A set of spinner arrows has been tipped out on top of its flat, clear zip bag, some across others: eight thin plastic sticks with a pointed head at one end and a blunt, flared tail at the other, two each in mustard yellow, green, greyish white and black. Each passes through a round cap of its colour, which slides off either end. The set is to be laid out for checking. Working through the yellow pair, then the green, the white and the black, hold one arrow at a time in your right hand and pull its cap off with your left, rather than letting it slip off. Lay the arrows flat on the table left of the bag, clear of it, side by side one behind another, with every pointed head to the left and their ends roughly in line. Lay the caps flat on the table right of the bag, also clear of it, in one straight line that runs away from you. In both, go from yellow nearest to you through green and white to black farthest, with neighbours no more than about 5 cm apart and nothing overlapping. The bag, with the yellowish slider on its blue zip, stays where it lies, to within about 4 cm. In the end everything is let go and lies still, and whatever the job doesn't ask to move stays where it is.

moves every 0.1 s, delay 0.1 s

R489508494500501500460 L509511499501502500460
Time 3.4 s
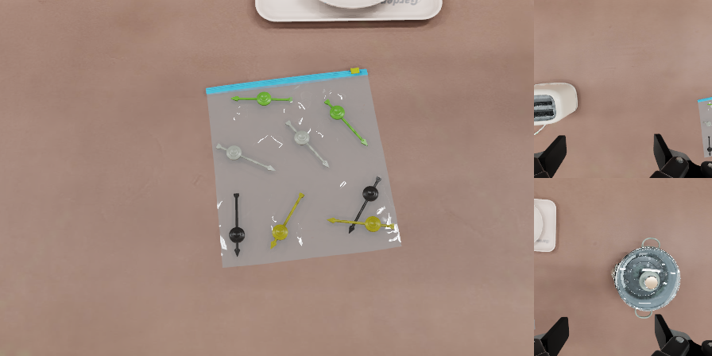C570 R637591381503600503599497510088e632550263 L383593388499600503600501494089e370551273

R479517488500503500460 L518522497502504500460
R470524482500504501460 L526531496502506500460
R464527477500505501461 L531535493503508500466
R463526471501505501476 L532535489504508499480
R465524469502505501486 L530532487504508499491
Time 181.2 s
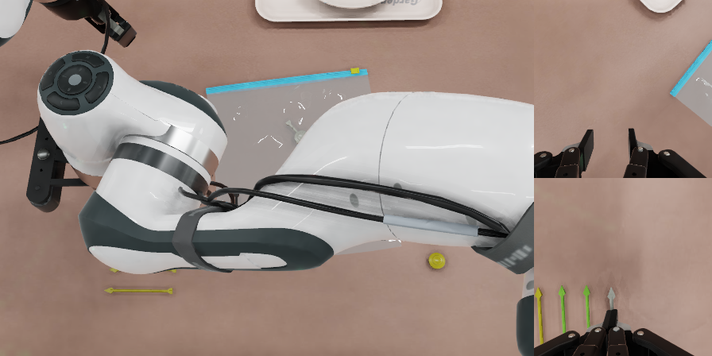C570 R446712316492600501502499600002e559609274 L442690373517597518573500432040e387556279

R500515495
R500513495
R500511495
R500510495
R500510495
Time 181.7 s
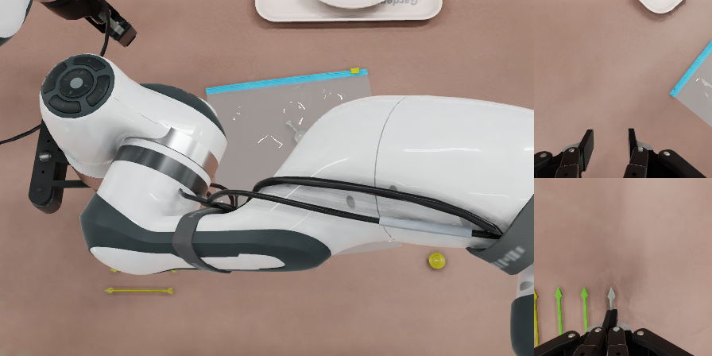C570 R446714316492600501502499600002e558611275 L442690373517597519573500432040e387556279

R501510495
R500510495
R500507497
R499504499
hold
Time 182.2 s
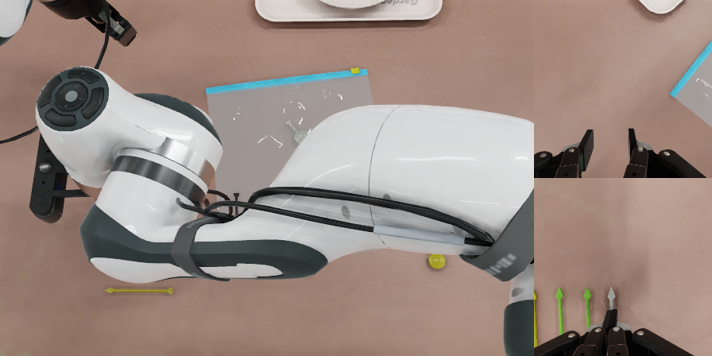C570 R446717314494600502500498600002e558613274 L442690373517597519573500432040e387556279

R500498501
R501497501
R501498500
R502499500
R502499500
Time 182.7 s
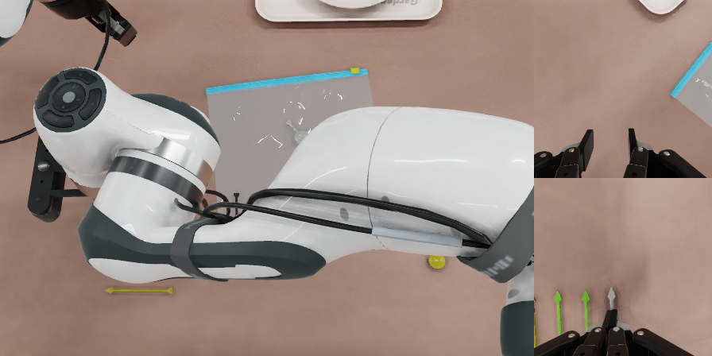C570 R446717315494600502501498600002e558613274 L442690373517597519573500432040e387556279

R502499500
R502499500
R502499500
R502499500
R502499500
R502499500
R502499500
R502499499
R502499499
R502499499
R501499499500500500521
R501499499500500500521
R501499499500500500520
R500499499500500501509
hold
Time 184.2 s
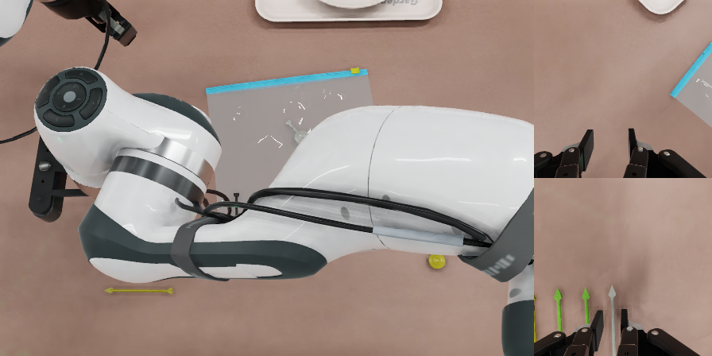C570 R447716315494600502501498600022e558613274 L442690373517597519573500432040e387556279

hold
hold
R498501501
R499501501
hold
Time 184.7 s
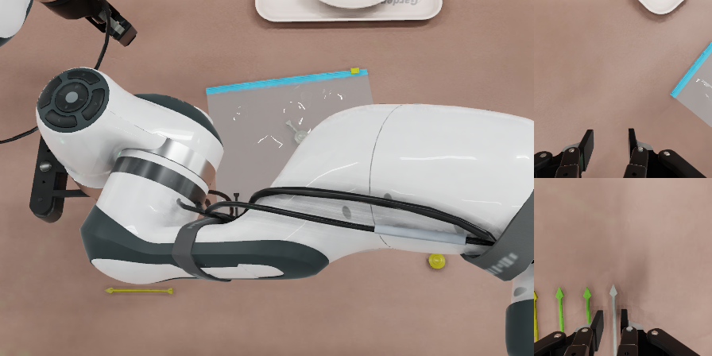C570 R447716315494600502501498600023e558612274 L442690373517597519573500432040e387556279

hold
R499486500
R499473500
R509467503500493499500
R521466506501486497500
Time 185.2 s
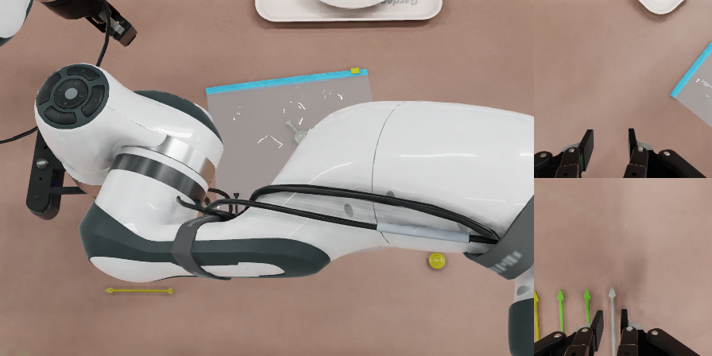C570 R445712315492600503501497600023e559608275 L442690373517597519573500432040e387556279

R534473509501478496500
R542479511500475496500
R546487512500473496500
R547492514500473497500
R547496514501472497500
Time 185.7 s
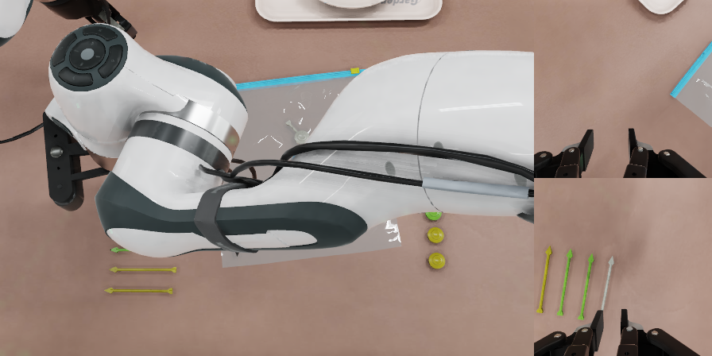C570 R457704320495600502473496596023e565596277 L442690373517597519573500432040e387556279

R547498514501472498500
R546498514501472498500
R546497514501473498500
R545496515500473498500
R544496516500473499500
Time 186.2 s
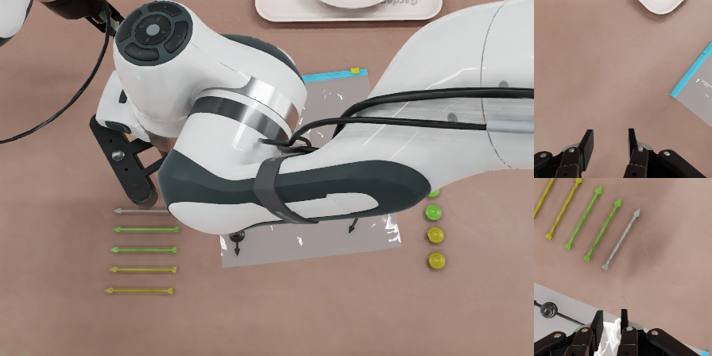C570 R473704325497600502442497581023e574585281 L442690373517597519573500432040e387556279

R544496517500473499500
R544496518500473499500
R543496518500473499500
R542495518500473499500
R542495518500473499500
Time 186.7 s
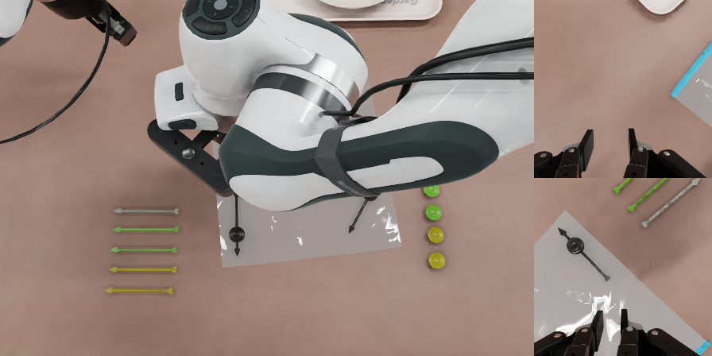C570 R489703330499600500418499557023e583578283 L442690373517597519573500432040e387556279

R540495518500474500500
R529495514500481500500
R525495513500484500500
R521495512501485500500
R519496512500486500500
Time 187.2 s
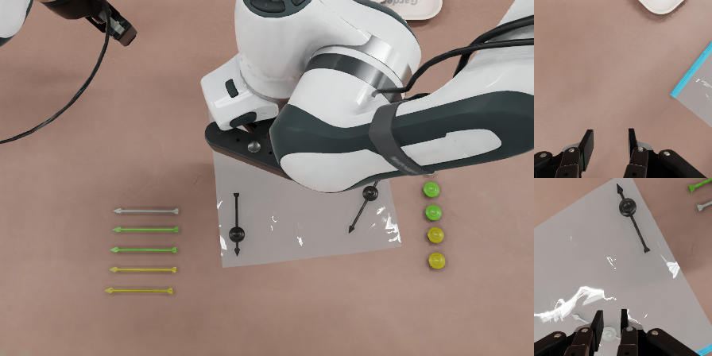C570 R502703333500600500406500534023e590573285 L442690373517597519573500432040e387556279

R516496512500488501500
R514496512500490501500
R511496512500491501500
R510496511500492501500
R508496511500493501500
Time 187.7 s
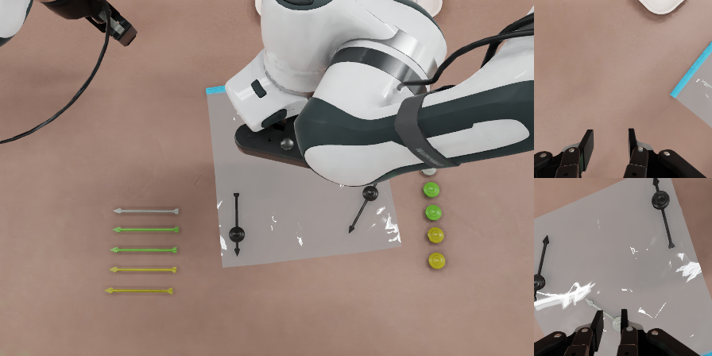C570 R508703335500600499402501522023e593571285 L442690373517597519574500432040e387556279

R508496511501493501500
R508496512501494501500
R506495511501495501500
R503495510500473501500
R501495509500451501500
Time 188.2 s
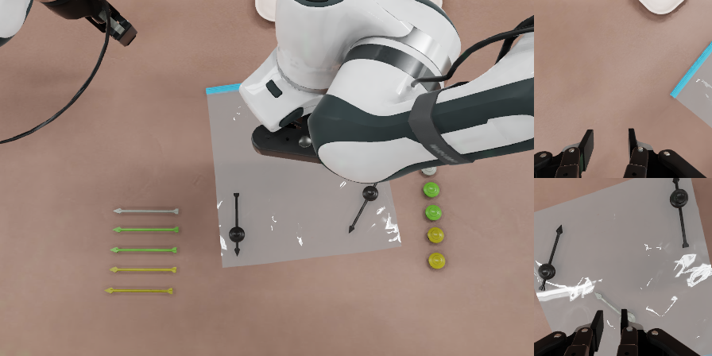C570 R511702336501600500401501510023e596570285 L442690373517597519574500432040e387556279

R499496508500434501500
R499497509500427500500e516507522
R499498509499448500500e513507519
R497500508498471500500
R496503509498488500500
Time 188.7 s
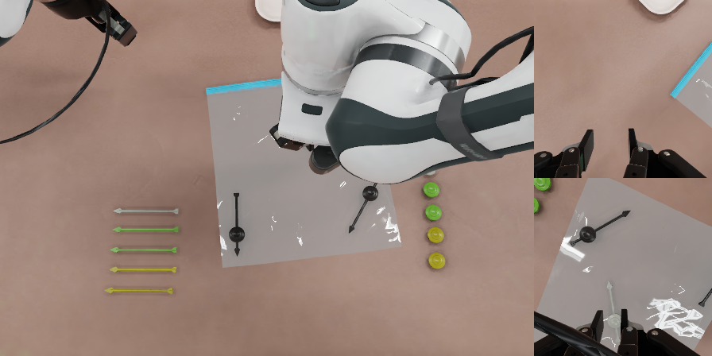C570 R512700336500600501420501441023e600569288 L442690373517597519574500432040e387556279

R495505509498495500500
R495506508
R495505509
R495504509
R494503509
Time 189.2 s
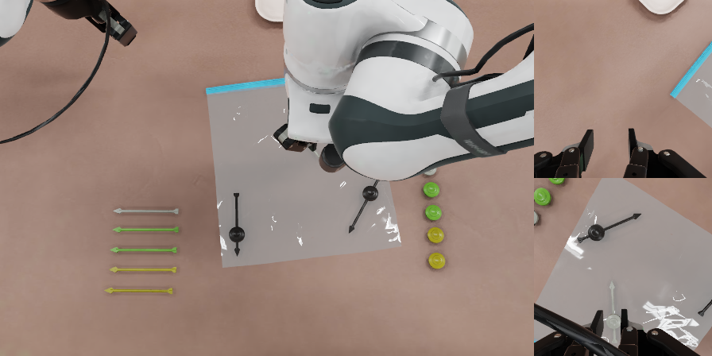C570 R512701336501600500423501437023e600570289 L442690373517597519574500432040e387556279

R495501506
R496500503
R498499500
R500498498
R501498498
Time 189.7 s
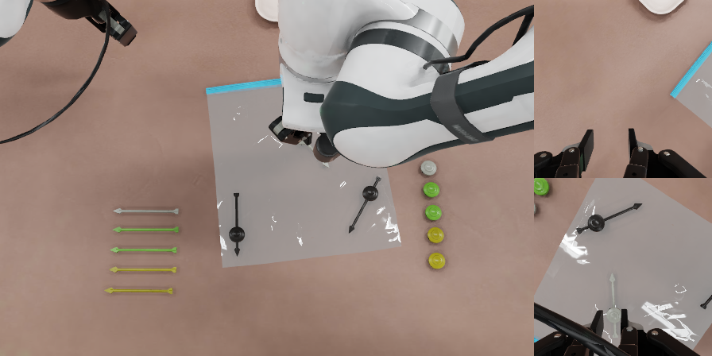C570 R510702338500600499422500437023e600572291 L442690373517597519574500432040e387556279

R502499498
R502499499
R502499499
R502499499
R502499499
R502499499
R502499499
R502499499
R502499499
R502499499
R502499499
R502498499
R502498500
R501498500
R501498500
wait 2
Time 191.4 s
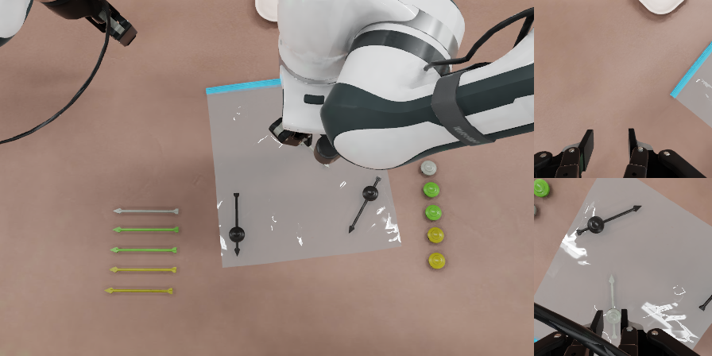C570 R511701338500600499423500437023e600571291 L442690373517597519574500432040e387556279

hold
hold
hold
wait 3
R503512497500500501510
R505521495500500501510
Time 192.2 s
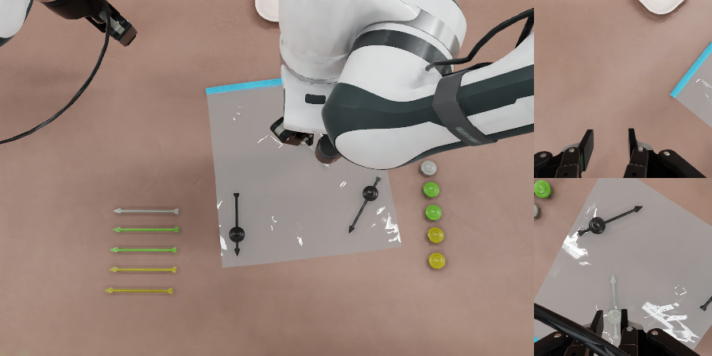C570 R511701338501600499422500437023e600571291 L442690373517597519574500432040e387556279

R506523495500499501509
R504525496
R501524497
R498523499e499514515
R496523500e499516518
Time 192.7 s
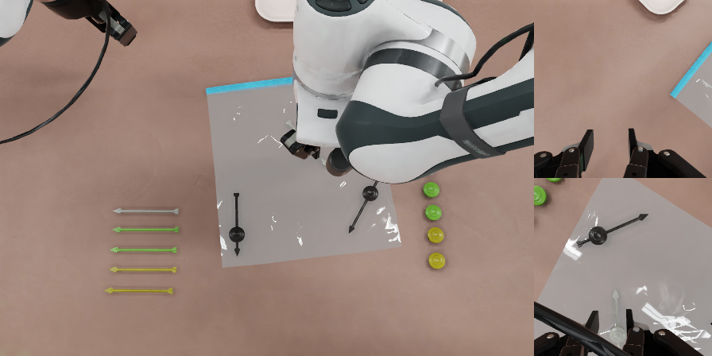C570 R515707336501600499422500437032e600572292 L442690373517597519574500432040e387556279

R494522501
R492521502
R492516503
R492515503
R492515504
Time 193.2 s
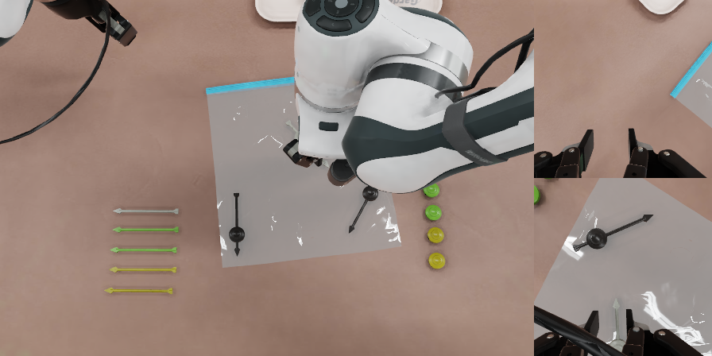C570 R515712335501600500422501437032e599574294 L442690373517597519574500432040e387556279

R492515504
R492515504
R492514504
R492512505e501514515
R492510505e501513515
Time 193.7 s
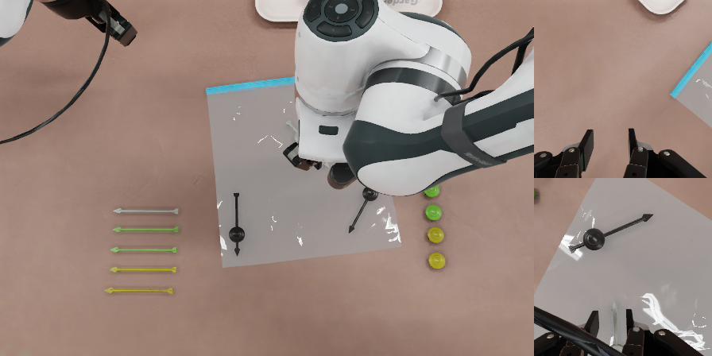C570 R515714335501600500422501437032e599575295 L442690373517597519574500432040e387556279

R492509505
R491509504
R491508504
R491508503
R492506503
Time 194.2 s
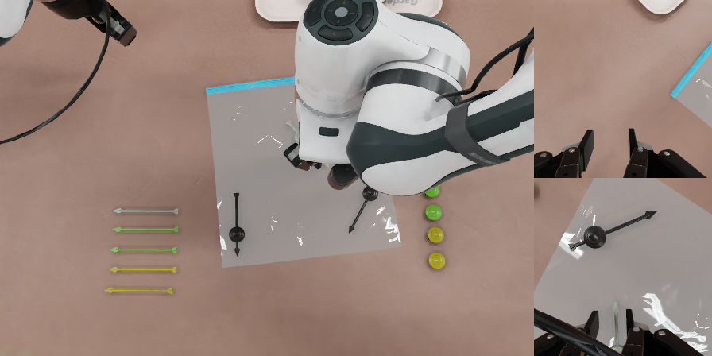C570 R515715335501600500423500436032e600576296 L442690373517597519574500432040e387556279

R495504502
R497501501
hold
R502499499
R502499499
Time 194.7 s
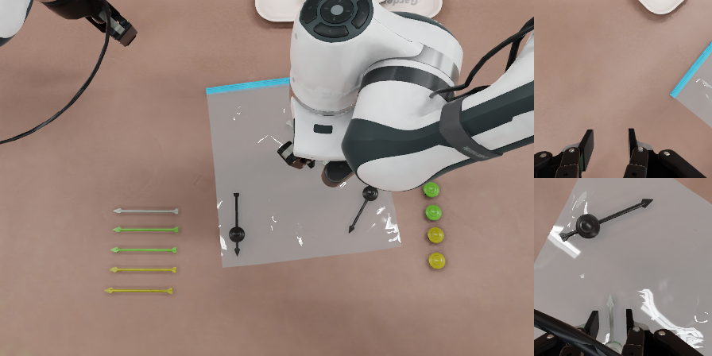C570 R513716336499600499423499436032e600578298 L442690373517597519574500432040e387556279

R502499499
R502499499
R502499499
R502499499
R502499499
R502499499
R502499499
R502499499
R502499499
R502499499
R502499499
R502499499
R502499499501500499467
R503499499501500499467
R503499499501500499469
R502500500500500500484
hold
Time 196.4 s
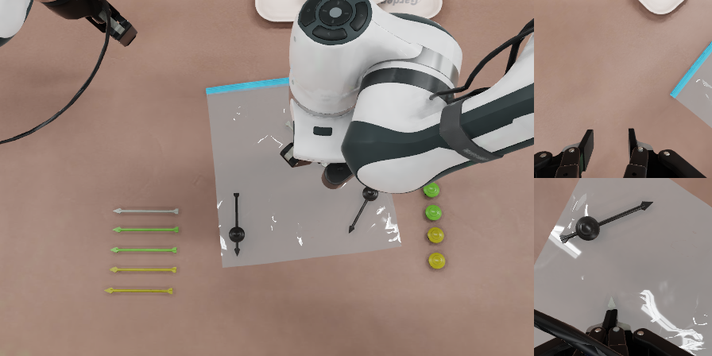C570 R513716335500600500423500436002e600578298 L442690373517597519574500432040e387556279

R502500502
R502499502
R501500501
R501500501
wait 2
R499485500
R499471500
R505466501500506500498
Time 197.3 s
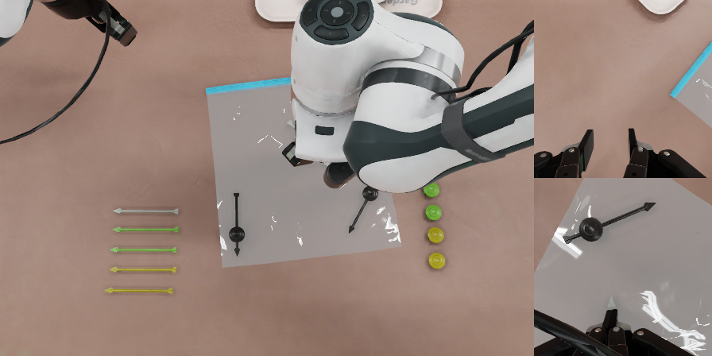C570 R514715336500600501423500436002e601576297 L442690373517597519574500432040e387556279

R512465501499512500498
R523473503499518500498
R531481504498523500498
R537489506498525500498
R539494507498527501498
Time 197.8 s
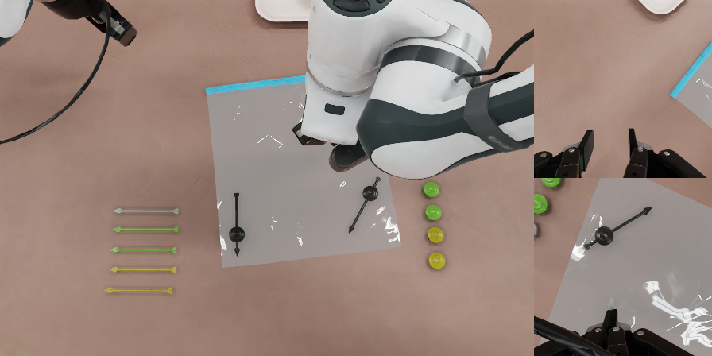C570 R521706339501600501411501454002e605570292 L442690373517597519574500432040e387556279

R538496509498527501498
R537496509499528502498
R535496509499528502498
R534495509500528502498
R534495509500528502498
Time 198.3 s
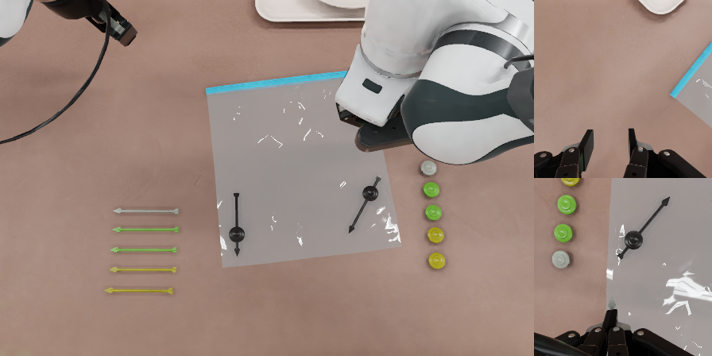C570 R537706343502600500401502487002e610566289 L442690373517597519574500432040e387556279

R534495510500527502498
R531494509500525502498 L513501494501500499500
R528495508499523502498 L527503488503501498500
R522495506499520502498 L537504485504501497500
R520495506500519502498 L543506482504502497500
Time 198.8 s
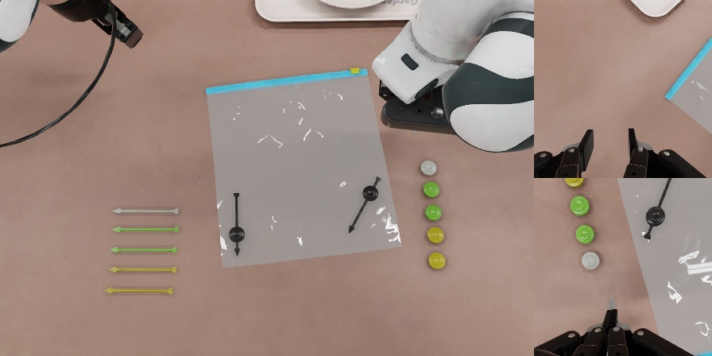C570 R551706347502600500402502518002e614562286 L447689371519596520573500432040e388556279

R520495507500519502498 L543508481504502497500
R519496507500518503498 L540509484504502497500
R520497507500519503498 L540510485505501497500
R521498508500519502498 L540510485505501497500
R519498507500518502498 L539510486505501497500
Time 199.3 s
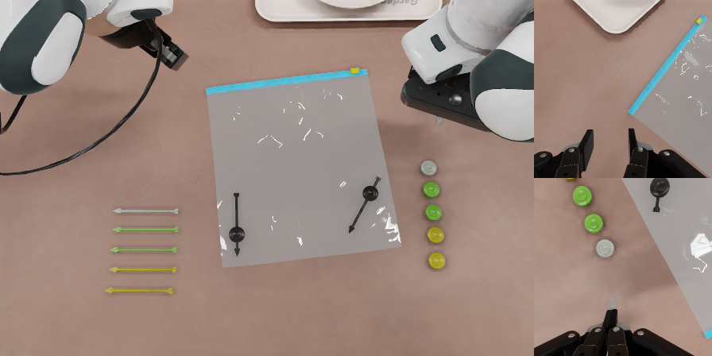C570 R561706350502600500409501540002e616561284 L464691363524594523571499430040e393557278

R519500507500518502498 L540510485505502497500
R518502508500519502498 L541510486505502497500
R517503507500518502498 L539509488505502497500
R516504507500517502498 L541509489505502497500
R515504507500517502498 L543508490505502497500
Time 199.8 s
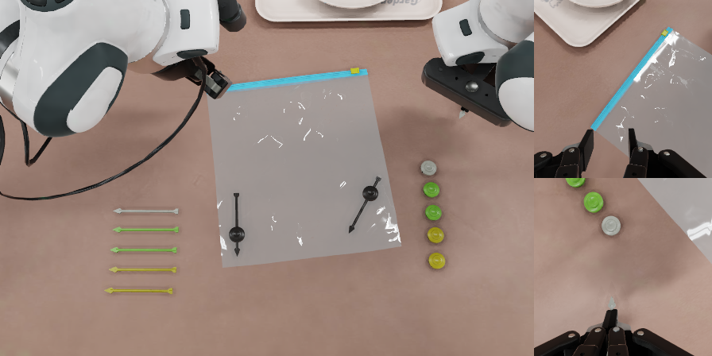C570 R571708353502600500420501560002e618560284 L479693354529592527569499428040e400559276

R513504507500516502498 L542508493505501497500
R507502505500528502498 L544508493505501497500
R500500503500540503498 L545509494506501497500
R495499501500545503498 L543509495506502497500
R491498500500549502498 L545510494506502497500
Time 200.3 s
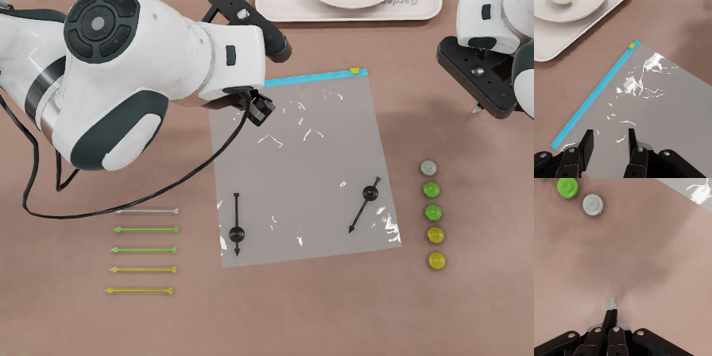C570 R576710354501600500449501586002e619560284 L494694347534589530568498427040e407562274

R491497500500552501498 L546510494506502497500
R491497500500551501498 L544509495506501497500
R492496501501552501498 L545509495506502497500
R492496501501553502498 L546508494506502497500
R492497501501551502498 L544508495506502497500
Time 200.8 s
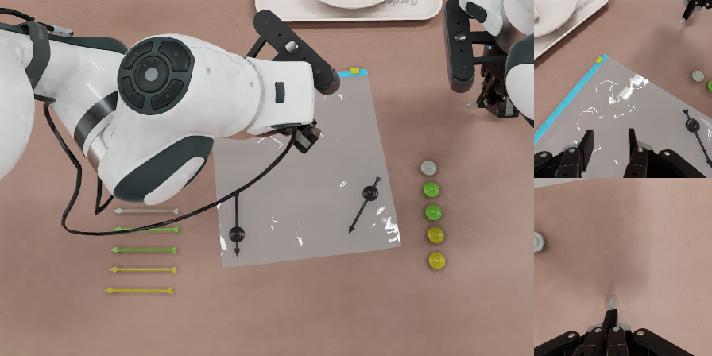C570 R576710354501600500514500599002e616560283 L509696340539586532566498425040e417567270

R493497500500552502498 L546508495506501496500
R493498500500553502498 L547508495506501496500
R493498500500550501498 L546509496506501496500
R493498500500552501498 L547510498506501496500
R493498500500555501498e496500497 L549512500506501496500
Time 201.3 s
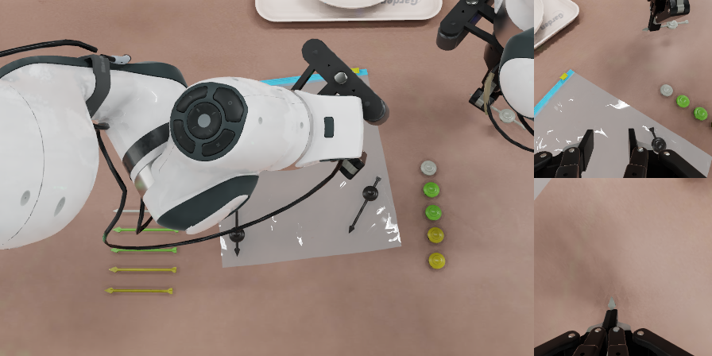C570 R576710354501600500573499568002e614560282 L525697333544583534563498423040e425574266

R493498500500550502498e497499497 L546512503506501496500
R493498500500551502498 L547516510506500496500
R494498500501552502498 L547519516506500495500
R493498500501550501498 L545520520506500495500
R492498499500552501498 L547520525506500495500
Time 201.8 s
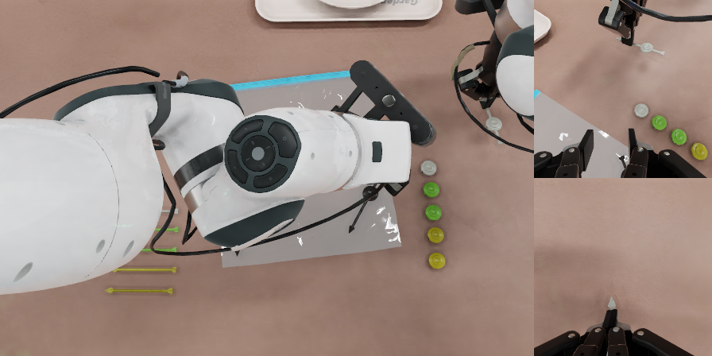C570 R576710354501600500600499506002e612560281 L540701331548580536561499421040e433583264

R492498499500554502498 L548519528505500496500
R493498499500550502498 L545517530505500496500
R494498500500553501498 L543514534504499497500
R494498499500554501498 L539513535
R493498499500550501498 L535511534
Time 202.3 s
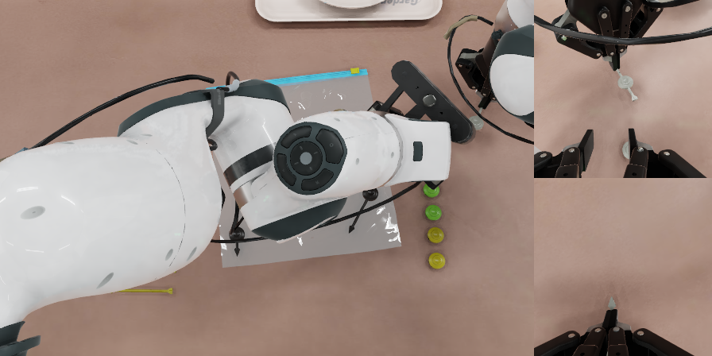C570 R576710354501600500581499441002e610560280 L555706338552576539560500420040e440596266

R493498499500532501498 L531509531
R493498499500517502498 L527508527
R494498500500507502498 L523509523
R494499500500503502498 L517509517
R494498500 L515509515
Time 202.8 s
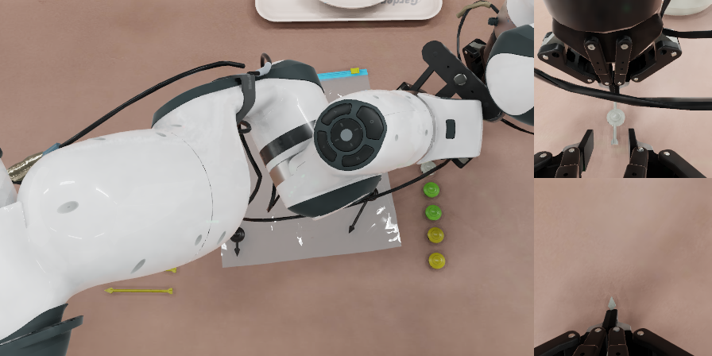C570 R576709354501600500561499421002e608560279 L563706345552575540561500421040e443605270

R493498500 L512508513
R494499500 L512508513
R495499500 L510507513
R496500500 L510508513
R498500501 L510508513
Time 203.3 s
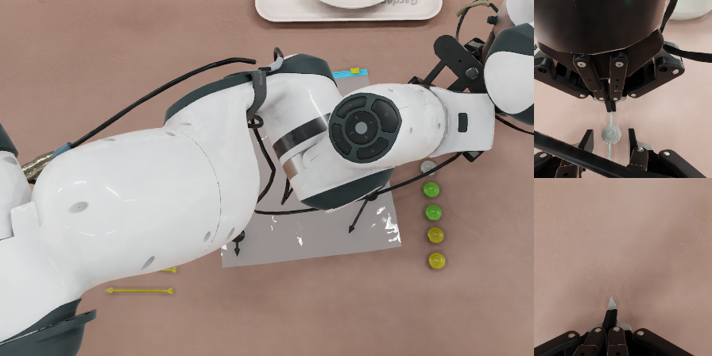C570 R574709354500600500560500420002e608560278 L566707347552575540561501421040e444609271

L508508512
L506508510
L504507508
L503507507
L502507507
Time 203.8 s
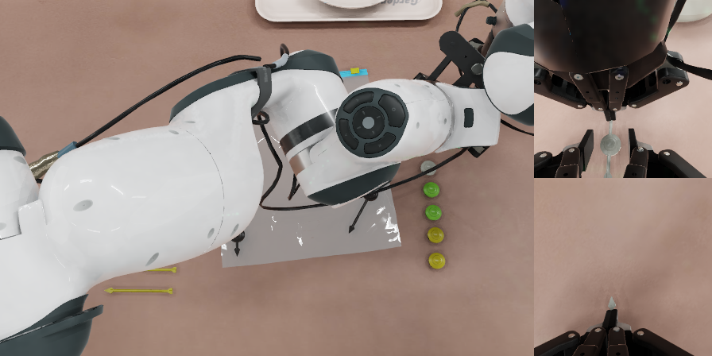C570 R574709354500600500560500420002e608560278 L568707348552575540561500421040e444612273

L502506506
L502505505
L502503502
hold
hold
